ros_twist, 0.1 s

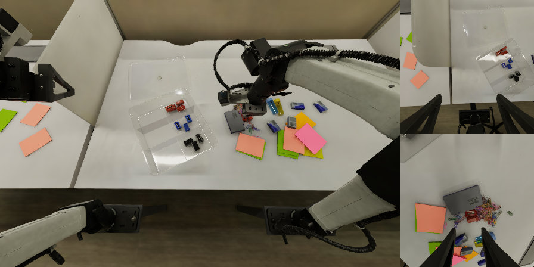R 359 -154 96, 14 6 -99, 99 -5 14, 44. L 275 348 296, 46 -2 -89, -3 -100 1, 94. Camera 57 5 554, 41 1 -91, 1 -100 -1

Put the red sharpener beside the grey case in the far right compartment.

right_twist: {linear: {x: 0.016, y: -0.019, z: -0.052}, angular: {x: -0.02, y: 0.09, z: 0.02}}
right_gripper: {position: 0.044}
left_twist: {linear: {x: 0.000, y: 0.000, z: 0.000}, angular: {x: 0.00, y: 0.00, z: 0.00}}
left_gripper: {position: 0.094}
